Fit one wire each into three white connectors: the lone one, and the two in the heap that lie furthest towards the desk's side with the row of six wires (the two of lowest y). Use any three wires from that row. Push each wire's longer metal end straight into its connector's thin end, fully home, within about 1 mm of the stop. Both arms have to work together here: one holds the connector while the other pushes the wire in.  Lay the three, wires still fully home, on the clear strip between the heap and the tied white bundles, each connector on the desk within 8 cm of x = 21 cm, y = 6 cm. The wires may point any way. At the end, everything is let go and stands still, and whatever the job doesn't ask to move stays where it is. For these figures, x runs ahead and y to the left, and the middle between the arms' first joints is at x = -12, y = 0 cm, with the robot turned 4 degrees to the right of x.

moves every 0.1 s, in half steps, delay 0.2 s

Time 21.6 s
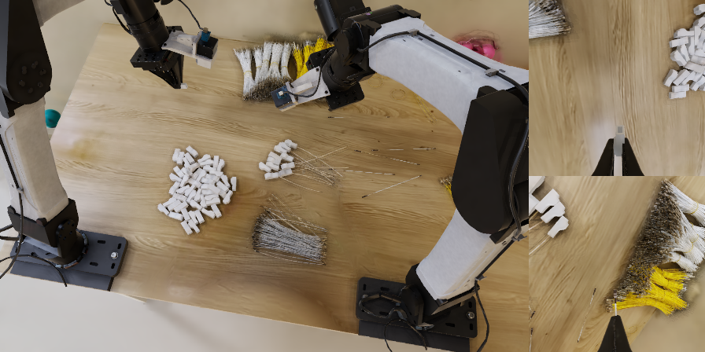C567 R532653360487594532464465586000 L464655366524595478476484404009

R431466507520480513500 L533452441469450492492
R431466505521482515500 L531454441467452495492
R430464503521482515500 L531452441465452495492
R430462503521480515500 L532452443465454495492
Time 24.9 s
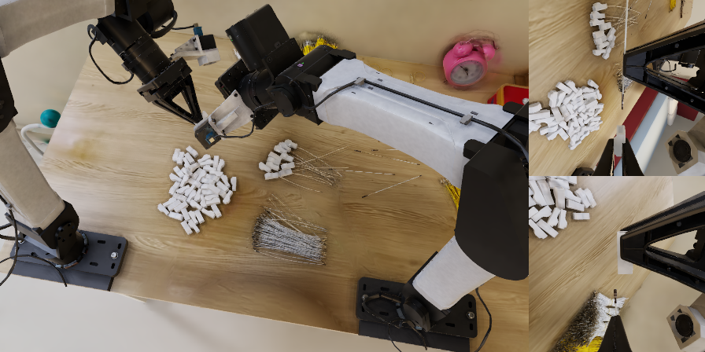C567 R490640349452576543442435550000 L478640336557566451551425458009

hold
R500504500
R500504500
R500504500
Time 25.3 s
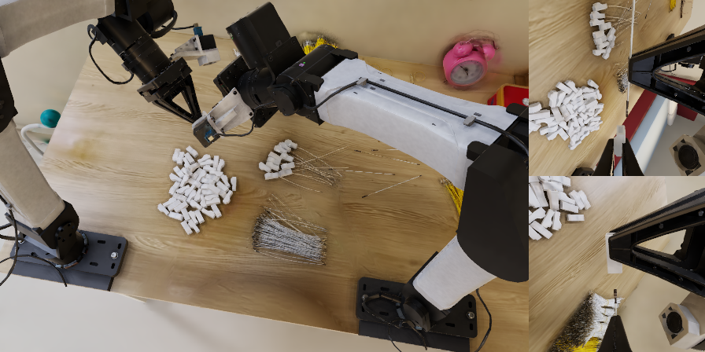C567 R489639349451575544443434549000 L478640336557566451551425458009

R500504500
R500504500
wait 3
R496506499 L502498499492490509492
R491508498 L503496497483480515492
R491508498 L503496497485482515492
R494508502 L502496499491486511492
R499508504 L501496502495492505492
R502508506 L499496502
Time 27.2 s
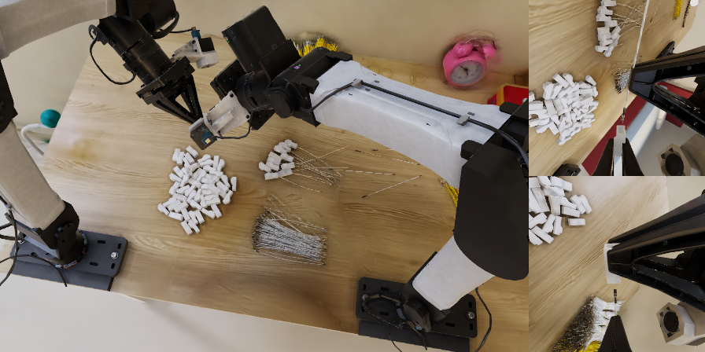C567 R488640348450575543443434549000 L478640336557566451560426469009

hold
R498498499498496501500
R495498495499492502500
R495496495499494502500
R494494493499494502500
R491494490499492502500
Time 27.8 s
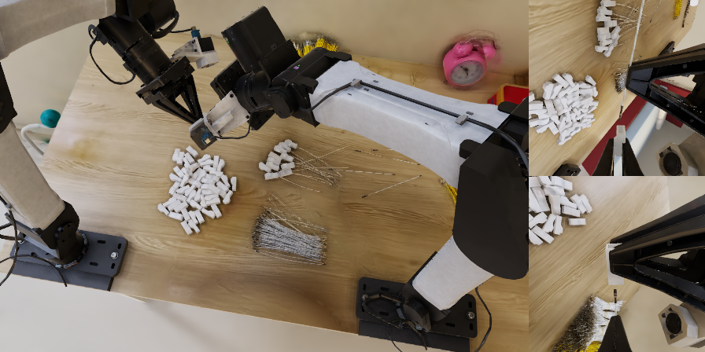C567 R488640348451576543443435549000 L478640336557566451560426469009

R488494489501492502500
R485494485501490502500
R482494482501490502500
R482494482501490502500
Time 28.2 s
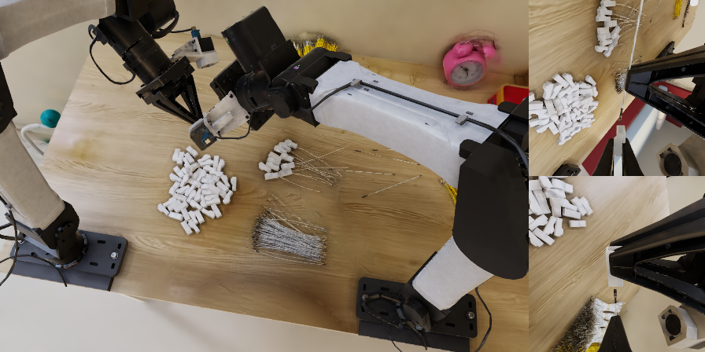C567 R488640348450576542443434549000 L478640336557566451560426469009

R485494485501492502500
R489494491501492502500
R491494492501492502500
R491494492501494502500
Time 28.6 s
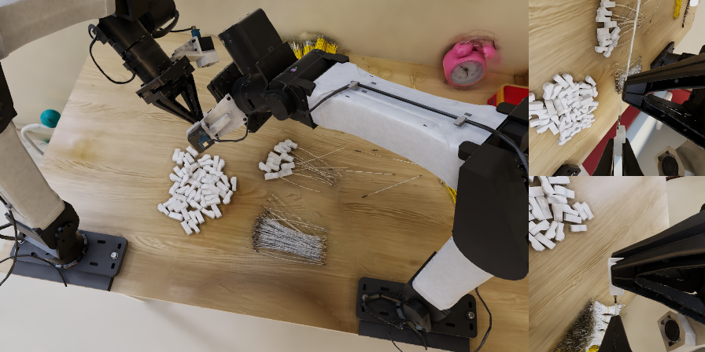C567 R487640347449576542442434548000 L478640336557567451560426469009

R491494492501494502500
R491494492501494502500
R491496492500494500500
R491496492
R494496493
R495496495
R495496495 L503500503
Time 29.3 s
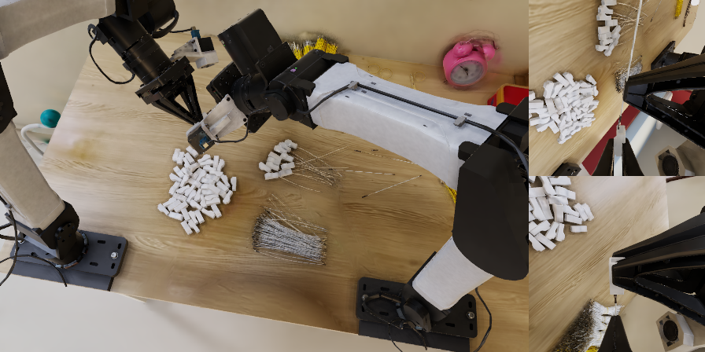C567 R486640346449575541441434547000 L478640335556567451560426469009

R496496495 L503500503
R497498497 L503500503
hold
R506500507
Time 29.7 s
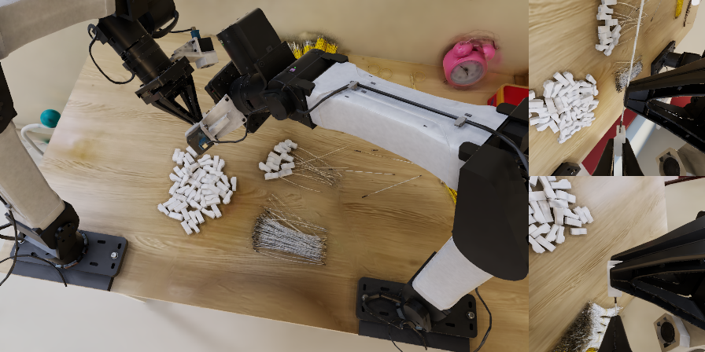C567 R485640345448575540441434546000 L478640336556567451560427469009

R509500508
R509500508
R503500503502502499500
R500500500
R495500495502500499500
R491500490502498499500
R491500492
R494500493
R495500495
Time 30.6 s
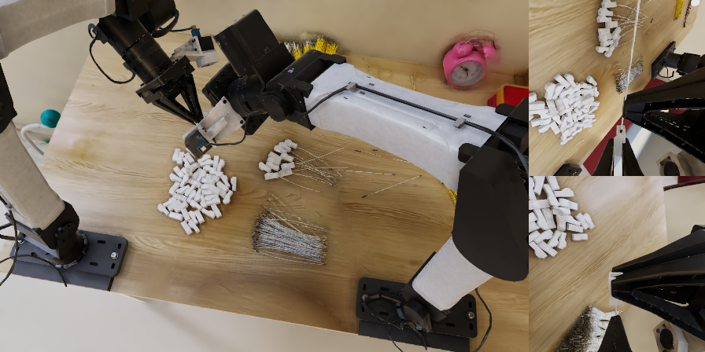C567 R484640344447575539440434546000 L478640336556567452560427468009

R495500495
R495500495
R495500495
R495500495
R496500495
R496500495
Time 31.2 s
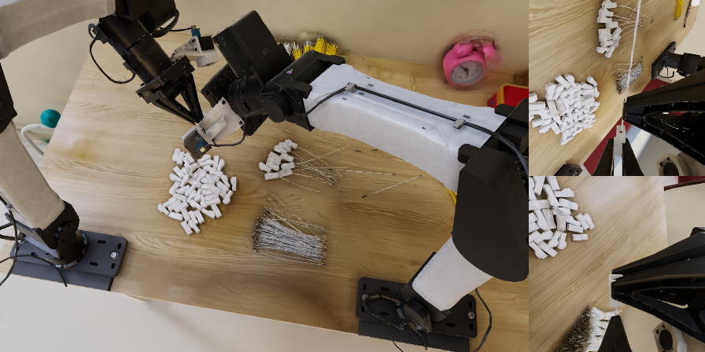C567 R484640344447575539440434546000 L478640336556567452560427468009

R496500495
R497500497
R497500497
R497500497
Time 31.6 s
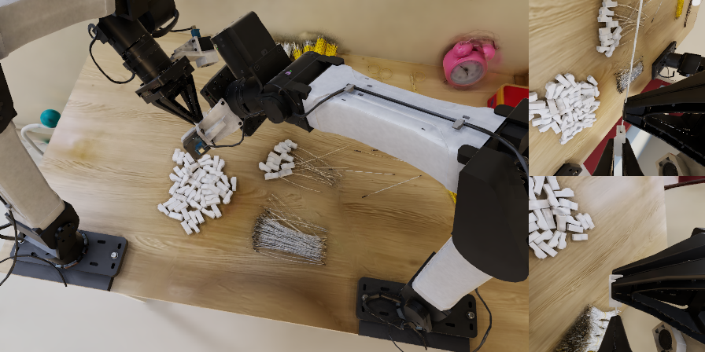C567 R484640344448575540440434545000 L478640336556567452560427468009

hold
R499500498499498502517
R499500498498498501517
R499500498498500501512
R510504506 L496506499
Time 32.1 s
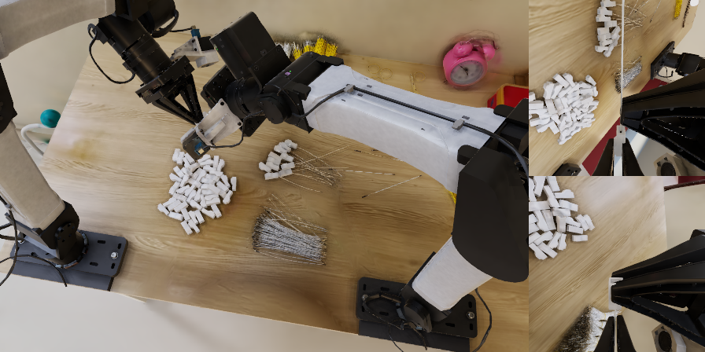C567 R483639343447575539440434545011 L478639336557566451559426469009

R510504506 L496506501
R510504506 L496506501
R520480496 L496506501
R532456489 L496506501
R559452494496510495500 L495508504505504505492
R580450504494516493500 L495510504508506506492
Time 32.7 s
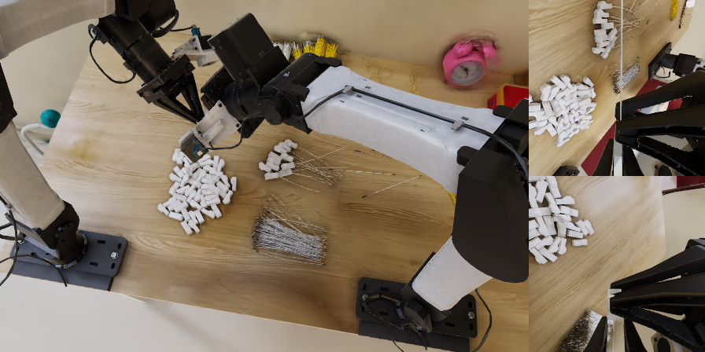C567 R483639342446576538439434545017 L479639336558565451558425469009

R593462519491522490500 L495512505508508506492
R597488527486526487500 L497516511514514506492
R594508525483526484500 L499520517521520509492
R594518523482528482500 L500526523526524509492
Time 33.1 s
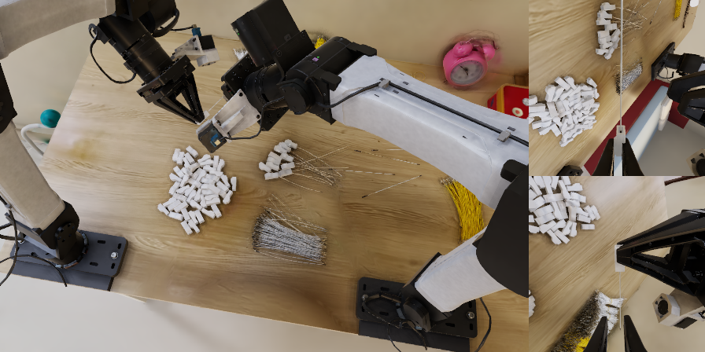C567 R493634343451578539441437551017 L478640336556567452559427466009

R569510516488520487500 L499524519519520509492
R569510518488522487500 L499526519517522510492
R576516520485524485500 L498526523518524512492
R593522526483530484500 L499528525521526515492
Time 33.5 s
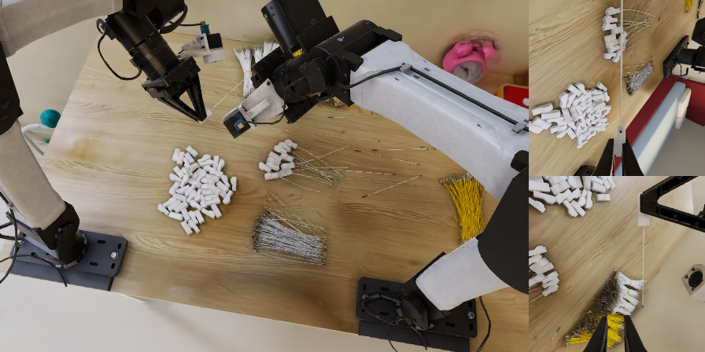C567 R505636347460584537444445562017 L479642339550573454557432454009

R600528523481532483500 L497528526519528517492
R601536517478532481500 L494528524520528519492
R598540509476530480500 L493528525518530520492
R599540505476530480500 L491528521516530520492
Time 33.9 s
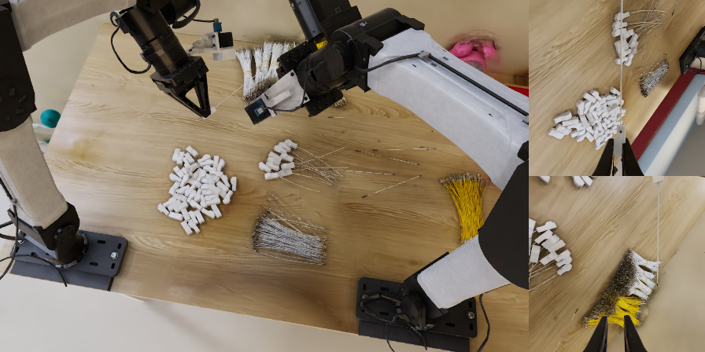C567 R517639350469588536450453573017 L480645343542580457554440441009

R600538501476530482500 L490528522517530522492
R599538497476530482500 L489528520517530522492
R599540491474530482500 L489528520518530520492
R599546482472530483500 L490528522518530520492
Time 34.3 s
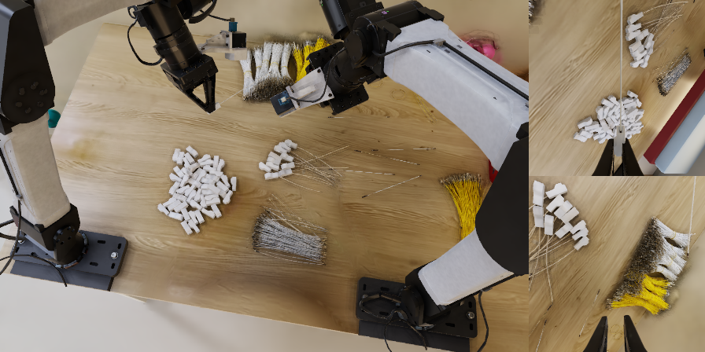C567 R531644352479593531459463584017 L482648348531587461549450429009

R598546478470530483500 L490528524518530520492
R598548470468530484500 L493528527520530519492
R599554461466530483500 L494528529519530517492
R596554456467530485500 L494528529519530517492
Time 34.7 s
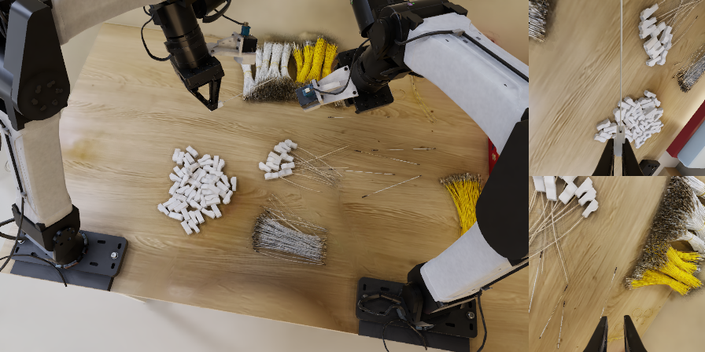C567 R545648352487596525471473592017 L482651351521592467542461418009

R593556448465530485500 L497528534521530515492
R590558445465528485500 L500530535523530514492
R587558442465528487500 L500530537524530512492
R570574447470522488500 L503530541526530511492
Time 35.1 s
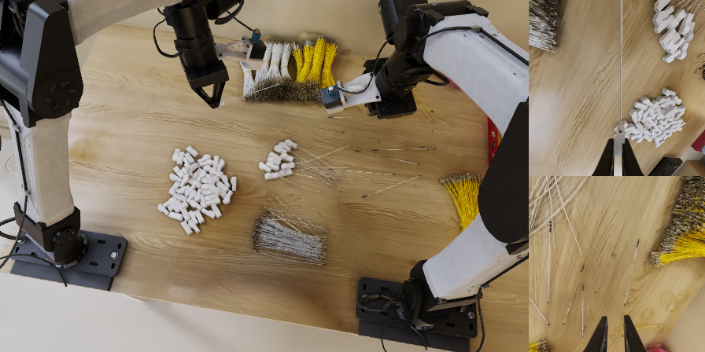C567 R558653349494599516485484597017 L482654355511596473532471410009

R553586452473516491500 L506530542526530509492
R540596459477512492500 L508530543526530509492
R530568473483508492500 L512540551529534508492
R522538483490506493500 L516550558533538507492
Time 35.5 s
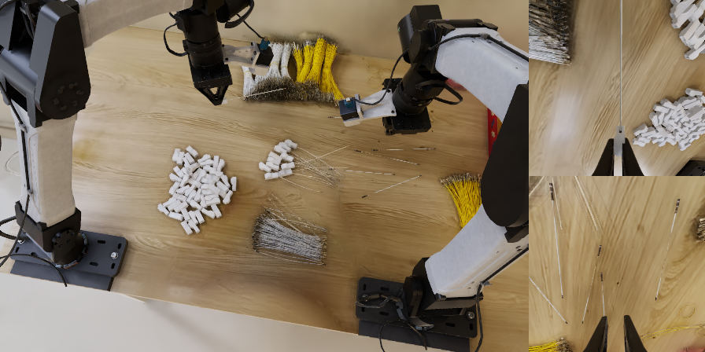C567 R567664344498600505495495600017 L483657359505598483520482404009

R516514491494504493500 L511542547527530507492
R515510487494504493500 L505552532517522508492
R516510483492502494500 L497556520510514507492
R515510479490502494500 L495560512506510507492
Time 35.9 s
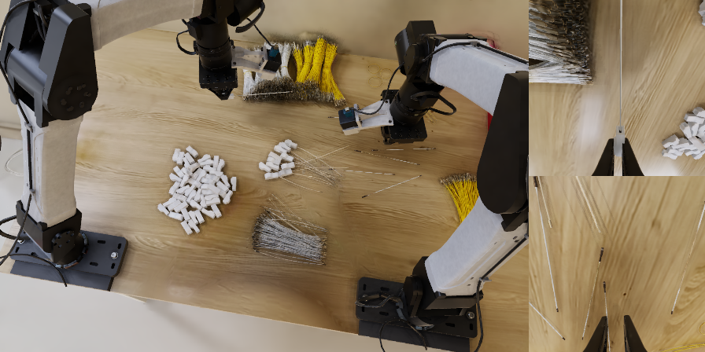C567 R568669343498600503497497600017 L486661365503600495506495400009

R513510480491502496500 L496556507504506507492
R509508481491502496500 L498546509504506505492
R504506484491500498500 L498540509504504505492
R501504489 L498538507504504505492
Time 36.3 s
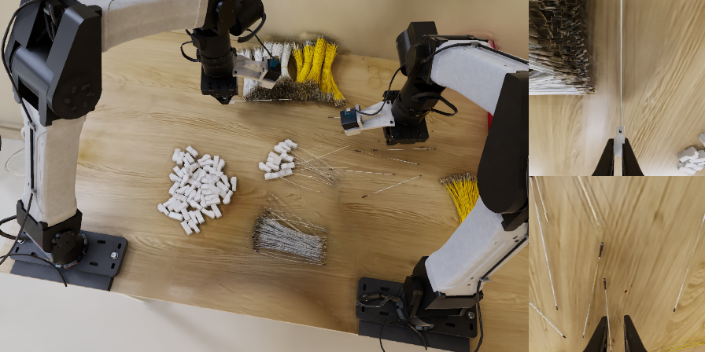C567 R569670343500600502498498600017 L486667366502600498502498400009

R500502494 L495538505504504505492
L495540504502504508492
L494538502502504508492
L494532502502504508492
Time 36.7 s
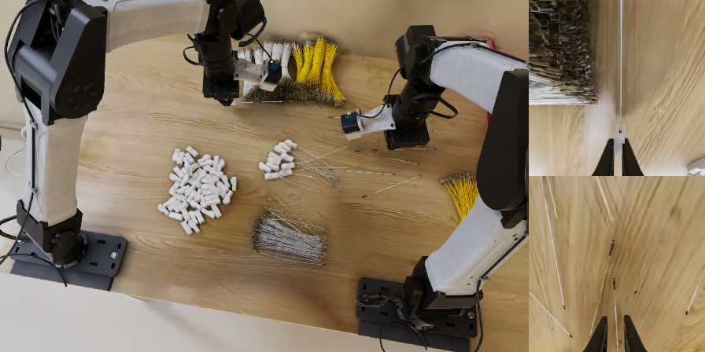C567 R570670341501600499498501600017 L486670367503600499501499400009

L494526500500502506492
L494520500500502506492
L494520500500502506492
L494520500500502506492
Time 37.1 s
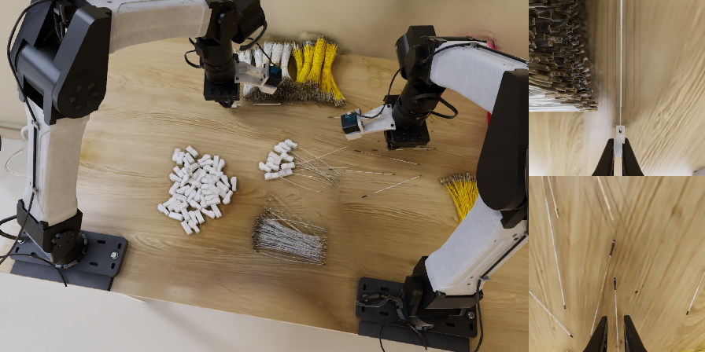C567 R570670341501600498498502600017 L487672367503600500500500400009

L494520500500502506492
L493518498500502506492
L495512497
L497504497
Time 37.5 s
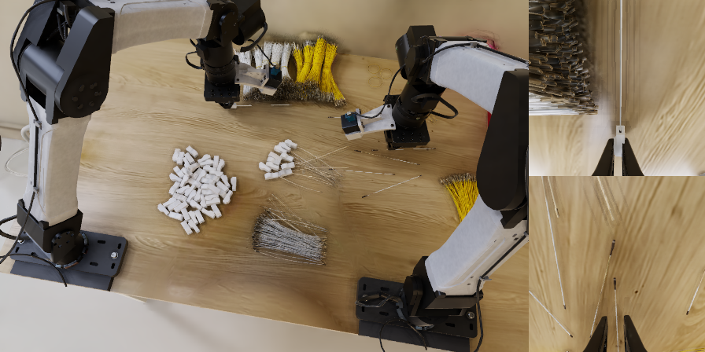C567 R570670341501600498498502600017 L486674368501600500500500400009

hold
hold
hold
hold
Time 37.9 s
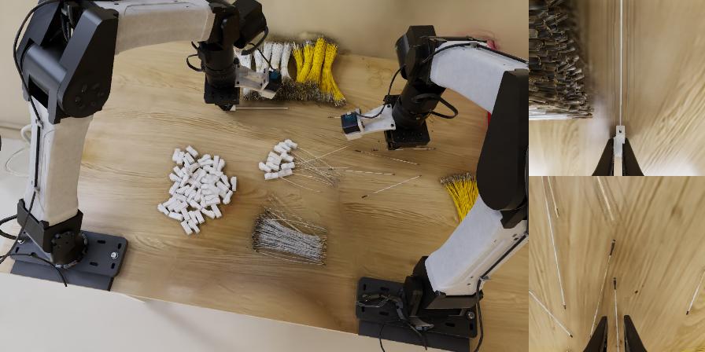C567 R570670341501600498498502600017 L486675367500600500499500400009

L500498500500500500514
L500498500500500500510
L500498500500500500507
hold
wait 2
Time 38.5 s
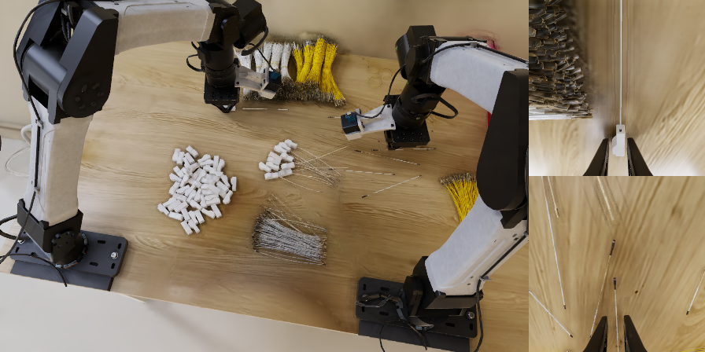C567 R570670341501600498498502600017 L486675367499600500499500400018

hold
L500472500
L500446500
L502420501
L505402503
L504406486501516498500
L503414468499530498500
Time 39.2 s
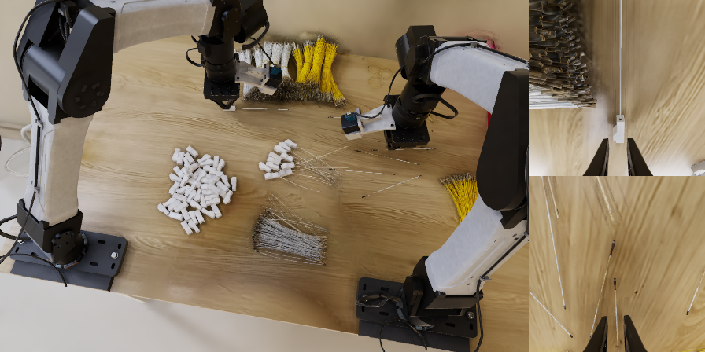C567 R570670341501600498498502600017 L486670368499600499499499400018

L506432455500544500500
L512446455501550498500
L513460457501552498500
L507470459501552498500
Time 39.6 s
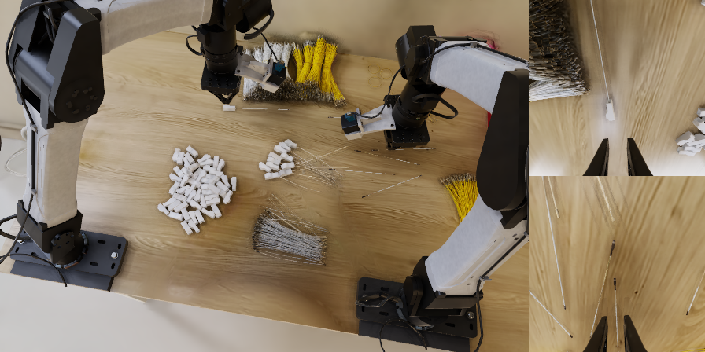C567 R570670341501600498498502600017 L488662364498600499485499401018

L502478456501552498500
L502480456501554498500
L507480460503554495500
L513478465504554493500
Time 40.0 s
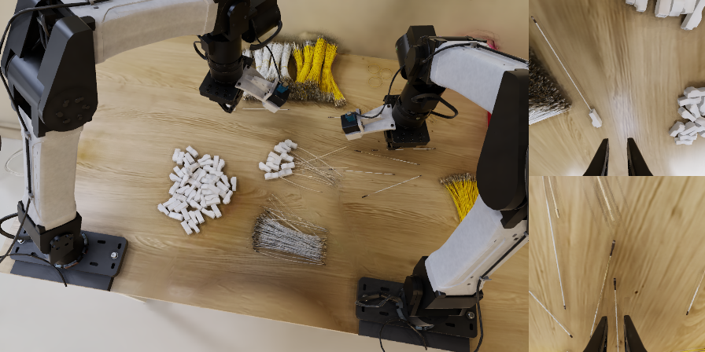C567 R570670341501600498498502600017 L489660356497600498460497408018

L511480466504554493500
L509482464504554493500
L509482464504554493500
L509482464504554493500
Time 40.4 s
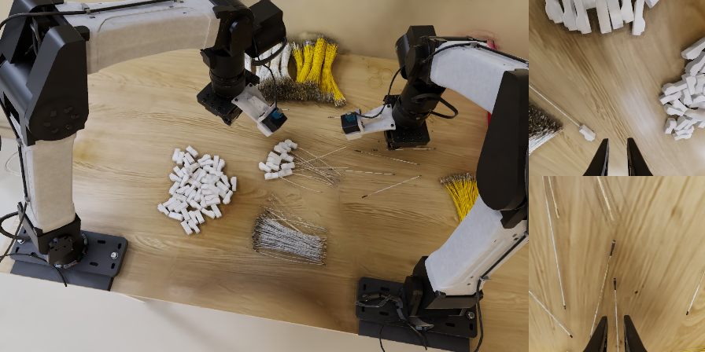C567 R570670341501600498498502600017 L490661349497600498437496423018

L509484466504554493500
L507484465504554493500
L505486465504554493500
L505486465504554493500
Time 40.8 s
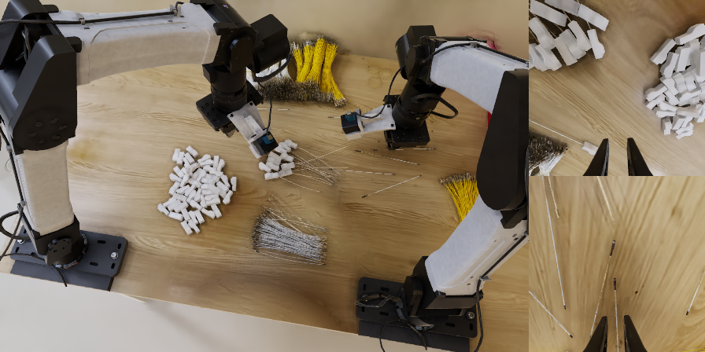C567 R570670341501600498498502600017 L491661342497600498418496442018

L505486465504554493500
L503488466502554493500
L503494466502554493500
L501498466502554493500
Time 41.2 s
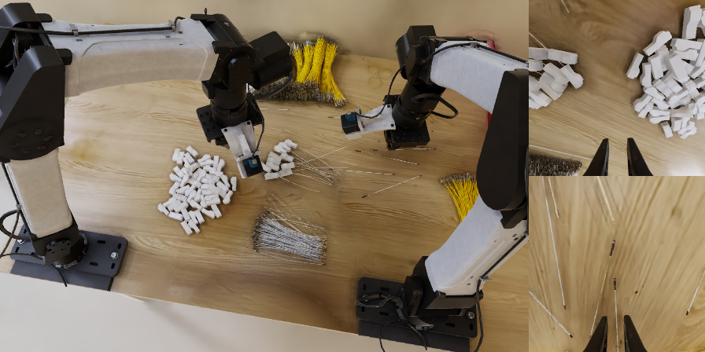C567 R570670341501600498498502600017 L491662336497600498406497467018

L501508475502542493500
L502514487502530493500
L505514496502518493500
L508510500504512493500
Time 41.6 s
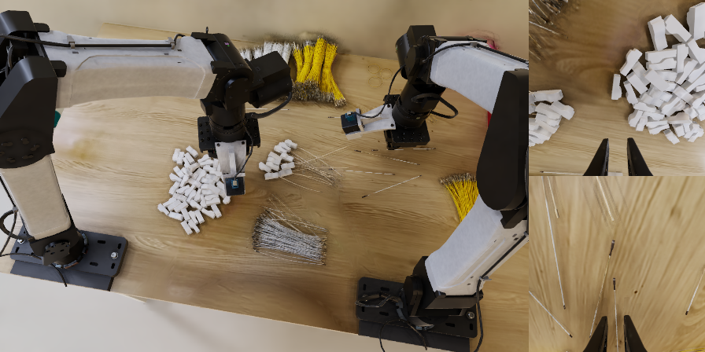C567 R570670341501600499498501600017 L490665330496600498401496490018

L508508498502508493500
L505510496503506495500
L503510497501506496500
L503512497501506496500
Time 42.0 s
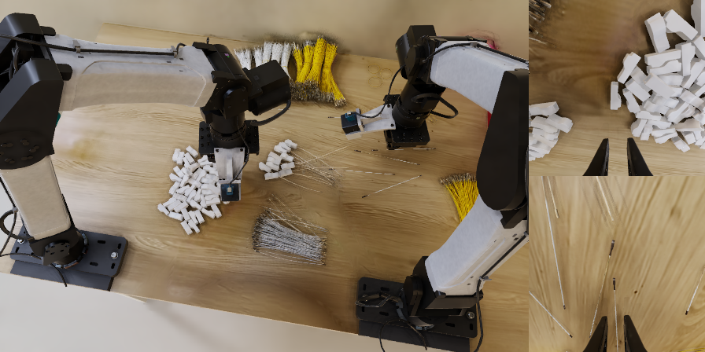C567 R570670341501600499498501600017 L490668330498600499400498497018

L501510498501504496500
L501506498
hold
L504496499
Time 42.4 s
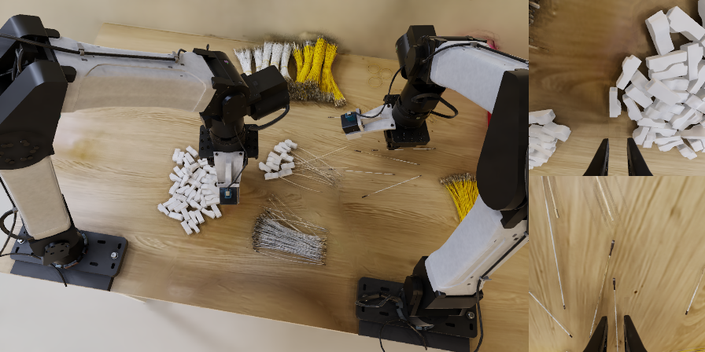C567 R570670341501600499498501600017 L490670329499600500400499499018

L501496498
L501496498
L499496498
L501494498
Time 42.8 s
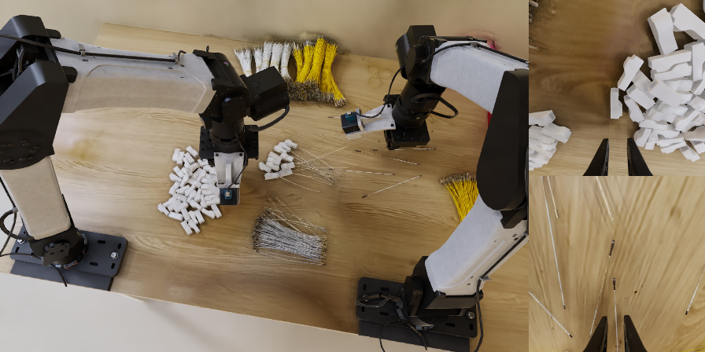C567 R570670341501600499498501600017 L491670329499600500400499499018

L501494498
L501494498
L502494499
L500496500
L499496498
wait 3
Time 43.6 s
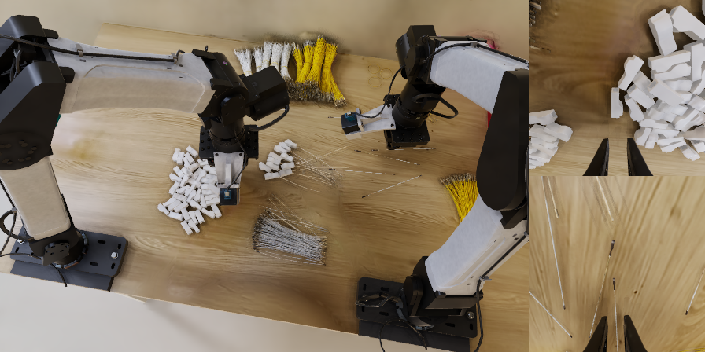C567 R570670341501600499498501600017 L491670329500600500400500500018

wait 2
R502510501502500499495 L501506496499502502500
R506520500502500499495 L504510491499504502500
R506532500 L504510491
R506544492 L502510493
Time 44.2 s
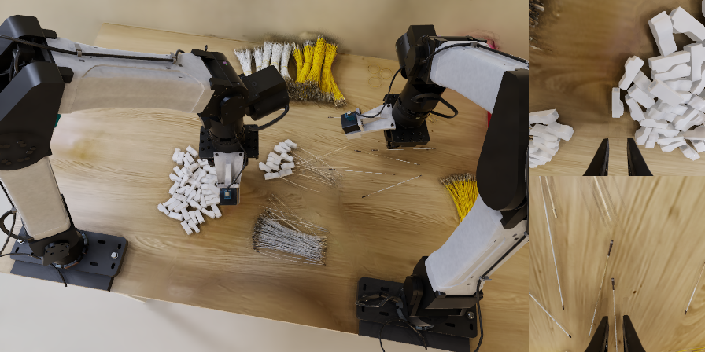C567 R570670342501600500498500600014 L491670329501600500400501500018

R502540487 L501522498
R500532485494500500500 L500532500
R501522487 L500540500
R501518487 L502536501
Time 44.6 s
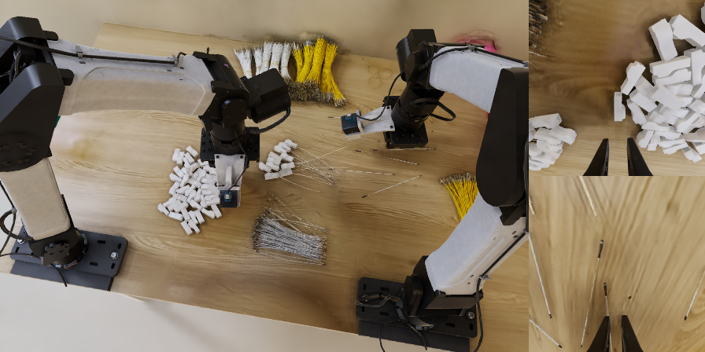C567 R571673343501600502498498600013 L491670328500600500400500501018

R502518485494500500500 L505528503
R501518483492500500500 L507520502
R501516483494500500500 L505518496
R501510489 L503516489
